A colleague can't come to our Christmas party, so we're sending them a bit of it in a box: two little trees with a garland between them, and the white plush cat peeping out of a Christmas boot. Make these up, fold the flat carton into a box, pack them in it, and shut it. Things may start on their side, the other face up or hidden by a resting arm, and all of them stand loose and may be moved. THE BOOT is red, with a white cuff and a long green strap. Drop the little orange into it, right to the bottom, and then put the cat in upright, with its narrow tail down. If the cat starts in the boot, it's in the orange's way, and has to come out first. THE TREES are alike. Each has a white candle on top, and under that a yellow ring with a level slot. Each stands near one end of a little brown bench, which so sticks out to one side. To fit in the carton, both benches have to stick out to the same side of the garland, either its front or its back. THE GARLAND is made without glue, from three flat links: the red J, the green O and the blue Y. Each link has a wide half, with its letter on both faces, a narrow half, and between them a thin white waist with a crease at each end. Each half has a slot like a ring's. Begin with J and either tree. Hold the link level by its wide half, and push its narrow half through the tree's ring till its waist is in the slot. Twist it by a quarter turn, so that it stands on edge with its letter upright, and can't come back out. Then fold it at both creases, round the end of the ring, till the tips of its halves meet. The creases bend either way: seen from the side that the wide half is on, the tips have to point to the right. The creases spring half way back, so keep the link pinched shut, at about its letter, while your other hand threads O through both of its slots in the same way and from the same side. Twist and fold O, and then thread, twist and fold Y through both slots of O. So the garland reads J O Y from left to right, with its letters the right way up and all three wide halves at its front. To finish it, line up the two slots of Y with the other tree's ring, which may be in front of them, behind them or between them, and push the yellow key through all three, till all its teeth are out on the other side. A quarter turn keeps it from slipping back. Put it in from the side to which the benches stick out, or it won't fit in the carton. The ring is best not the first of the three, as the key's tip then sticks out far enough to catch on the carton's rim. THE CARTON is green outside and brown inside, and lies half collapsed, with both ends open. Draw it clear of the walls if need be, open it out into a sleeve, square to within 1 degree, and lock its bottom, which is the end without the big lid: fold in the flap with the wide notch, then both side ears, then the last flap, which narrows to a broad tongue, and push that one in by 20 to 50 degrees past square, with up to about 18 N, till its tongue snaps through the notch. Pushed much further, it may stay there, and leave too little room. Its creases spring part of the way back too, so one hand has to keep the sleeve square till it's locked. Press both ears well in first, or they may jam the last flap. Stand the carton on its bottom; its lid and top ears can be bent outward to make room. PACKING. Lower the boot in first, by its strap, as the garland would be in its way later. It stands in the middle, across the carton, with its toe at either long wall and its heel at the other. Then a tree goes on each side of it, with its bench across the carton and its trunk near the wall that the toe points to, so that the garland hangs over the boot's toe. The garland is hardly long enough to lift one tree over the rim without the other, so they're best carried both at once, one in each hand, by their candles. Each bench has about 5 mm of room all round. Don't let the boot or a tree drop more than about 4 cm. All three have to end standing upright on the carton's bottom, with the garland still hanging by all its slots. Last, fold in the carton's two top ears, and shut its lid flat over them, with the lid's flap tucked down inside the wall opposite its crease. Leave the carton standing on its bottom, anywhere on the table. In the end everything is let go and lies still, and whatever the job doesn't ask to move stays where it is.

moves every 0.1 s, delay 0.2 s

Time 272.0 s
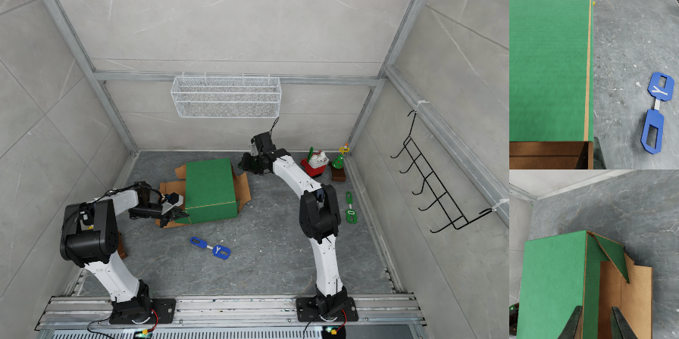C550 R492683401438568539578560518024 L443703353586549514516499401002

R502502501 L499510500499501505499
R502502501 L499510500499501505499
R503502501 L499510500499501505499
R502502501 L499510500499501505499
R502502501 L499510500499501505499
R502502501 L499510500499501505499
R505504498505495499500 L499510500499501505499
R508506496510489499500 L499510500499501505499
R510508492515483499500 L499510500499501505499
R511505494518480500500 L499510500499501505499
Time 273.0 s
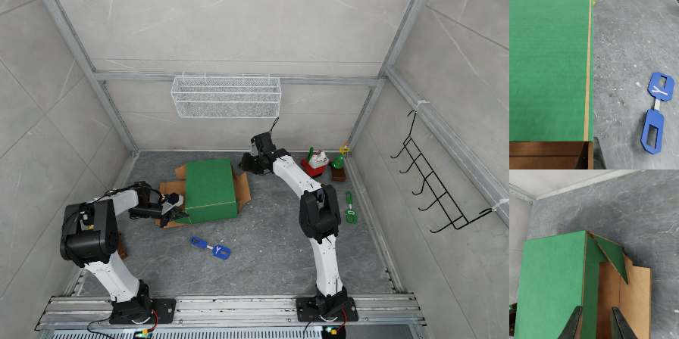C550 R493685400438568539578558522024 L443703353586549514516499401002

R509502495520478501495 L499510500499501505499
R506499495522477502495 L499510500499501505499
R504499493522476502494 L499510500499501505499
R503500491522476502500 L499510500499501505499
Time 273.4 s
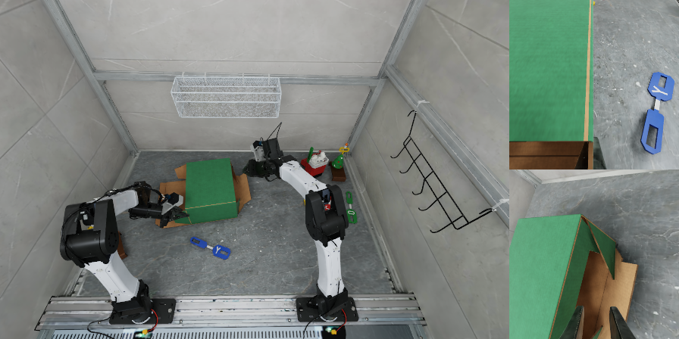C550 R498688398433564537574552543020 L443703353586549514516499401002

R504500491522476502495 L499510500499501505499
R505501490521475502500 L499510500499501505499
R505502489521475502495 L499510500499501505499
R506502488521475502500 L499510500499501505499
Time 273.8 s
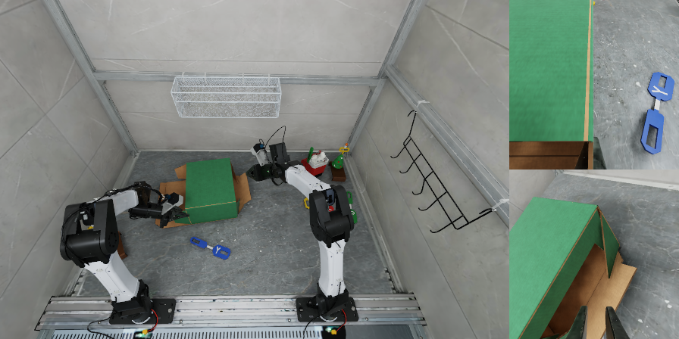C550 R501689396425557534562542566014 L443703353586549514516499401002

R504504487518478501500 L499510500499501505499
R503504487515481501500 L499510500499501505499
R502504488513483502500 L499510500499501505499
R502506488511484502500 L499510500499501505499
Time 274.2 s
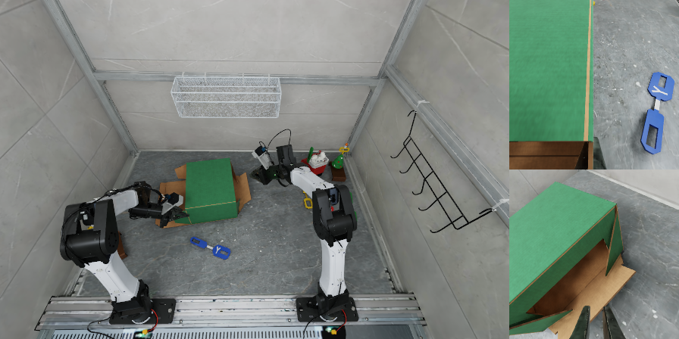C550 R504690395419552528546526585011 L443703353586549514516499401002

R503508488510484502500 L499510500499501505499
R504510488509484502500 L499510500499501505499
R504514486508484501500 L499510500499501505499
R505518485507484501500 L499510500499501505499
